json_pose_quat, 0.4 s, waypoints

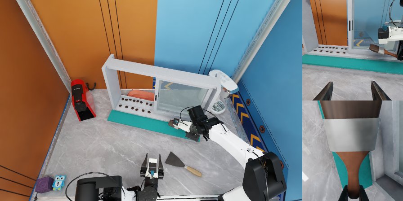R 352 -196 113, 40 4 -92, 84 -41 35, 16. L 200 11 157, 99 -12 1, -12 -99 0, 55. Camera -54 52 901, 62 -4 -78, -3 -100 3
{"right": {"position": [0.352, -0.196, 0.113], "rotation": [0.094, 0.819, 0.536, 0.182], "gripper": 0.016}, "left": {"position": [0.200, 0.011, 0.157], "rotation": [0.045, 0.703, -0.042, 0.709], "gripper": 0.055}}

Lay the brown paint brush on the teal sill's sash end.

{"right": {"position": [0.353, -0.214, 0.103], "rotation": [0.147, 0.794, 0.582, 0.094], "gripper": 0.000}, "left": {"position": [0.200, 0.012, 0.153], "rotation": [0.034, 0.705, -0.049, 0.707], "gripper": 0.054}}
